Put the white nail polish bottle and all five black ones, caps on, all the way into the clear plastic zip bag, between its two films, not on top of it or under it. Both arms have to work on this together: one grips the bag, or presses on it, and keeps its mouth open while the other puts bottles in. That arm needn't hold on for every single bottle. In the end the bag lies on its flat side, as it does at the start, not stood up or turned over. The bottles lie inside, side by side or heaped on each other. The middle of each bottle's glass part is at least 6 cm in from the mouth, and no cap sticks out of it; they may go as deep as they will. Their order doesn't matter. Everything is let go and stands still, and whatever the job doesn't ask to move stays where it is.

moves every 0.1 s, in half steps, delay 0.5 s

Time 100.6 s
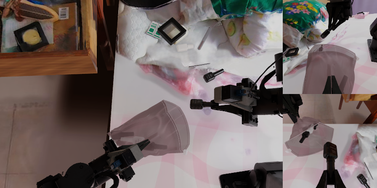C572 R546663293422562510506492600013 L508669272583516553551515415003

R474524497494500497490
R459538486488502495490
R453552471483504494490
R449558465479506492490
R451560465477510492490
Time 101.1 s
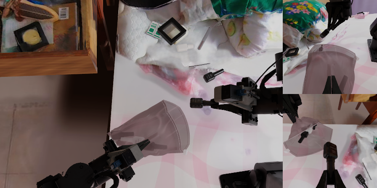C572 R546662295422562511506490599013 L508669272583516553551515415003

R455562467477512492490
R461562470477514490490
R467558468477512490490 L502498496
R471554465477508492490 L507496491500506496498
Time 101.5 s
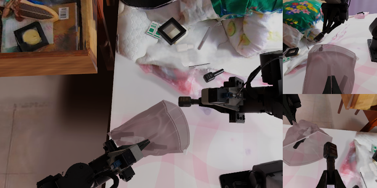C572 R538663295421560511501483599013 L508669272583516553551515415003

R486546480483510492490 L505498492
R495544485485510490490 L505504492
R501540490487508491490 L503506492
R505538490487508491490 L503506492
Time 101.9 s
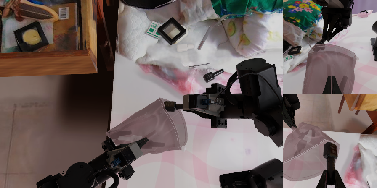C572 R529668292421560512502484599013 L507669273581517556554515417003

R507536491489506491514 L503504492
R507536493489506491514 L503504492
R507536491491504491511 L503504492
R507536491491504491500 L503504494
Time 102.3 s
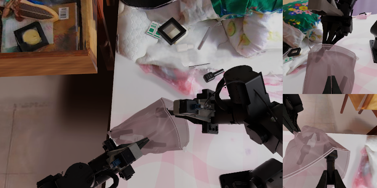C572 R525670290421560510503488599013 L508668273582515555553515417003

R507536491491504491500 L503504494
R507536491491504491500 L503504494
R513534493491504491500 L503504494
R518524498491504491500 L503504494
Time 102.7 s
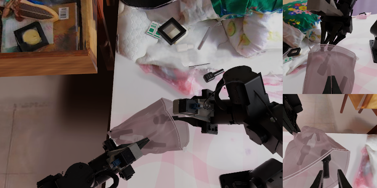C572 R525670290421560510504489599026 L508668273582515555553515417003

R536506506495504493500 L503504494
R551494513 L503504494
R559476530504496496500 L501504494
R560458542514488499500 L500504496
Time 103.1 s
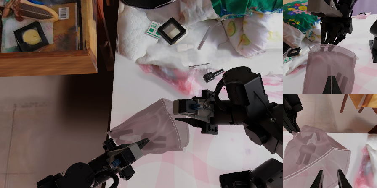C572 R525671289421561510505490599026 L508668273582515555553515416003

R532458540520486504500 L500504496
R529472545524480499505 L500504496
R539484552519478490505 L500504496
R542488559519480488500 L500504496
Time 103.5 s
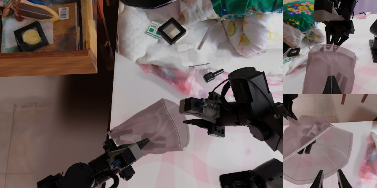C572 R533676289426567508509499600026 L508668273582515555553515416003

R544496565526478485507 L500502496
R547504567526476481507 L500502496
R553512574525476474500 L500502496
R556520576525478472500
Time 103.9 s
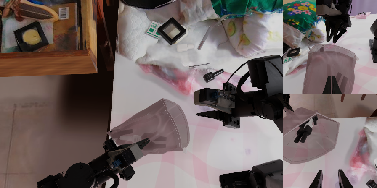C572 R541673294428569507507497600029 L508668273583515554552515416003

R558524576525478472500
R559526570523480472500
R555528566521482474500
R550528560521484476500
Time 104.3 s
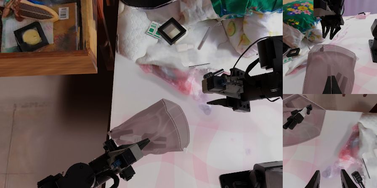C572 R548674304433574505498492600036 L508668273583515554552515416003

R546524557518486480500
R537518546514488483500
R532516542514490485500
R527514535511492489500
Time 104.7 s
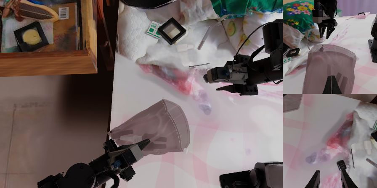C572 R556679314442581506488484598036 L508668273583515554552515416003

R523514531509494491500
R521510528507496491500
R517508528507496493500
R517506528507498493500
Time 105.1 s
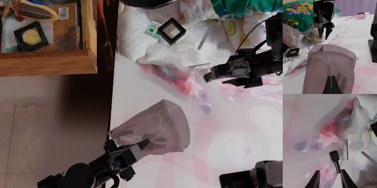C572 R561683321448585508480479596036 L508668272583515554552515416003

R516508524507498495500
R514510522505498494500
R512510517
R510506515
